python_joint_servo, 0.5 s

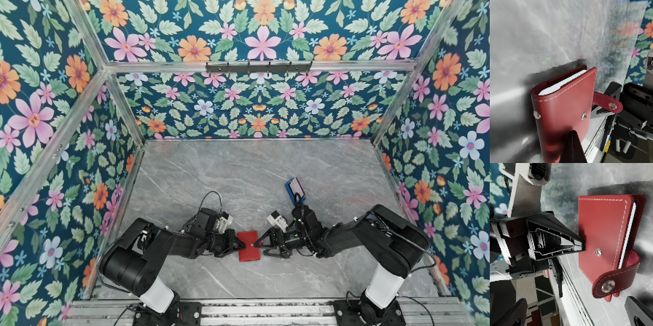R joints 38 102 29 34 -52 58, 186 8 56, -12 91 -39, 3 -39 -92, 91. L joints -25 92 22 16 44 -46, 207 78 26, 8 -81 -58, 6 -58 81, 0. Camera -114 65 907, 62 0 -78, -1 -100 -1
right.servo_j([0.668, 1.780, 0.504, 0.590, -0.906, 1.004])
right.gripper.move(0.091)
left.servo_j([-0.434, 1.613, 0.390, 0.279, 0.764, -0.805])
left.gripper.move(0.000)

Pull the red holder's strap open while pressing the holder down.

right.servo_j([0.692, 1.795, 0.505, 0.650, -0.883, 1.045])
right.gripper.move(0.092)
left.servo_j([-0.428, 1.622, 0.384, 0.241, 0.735, -0.801])
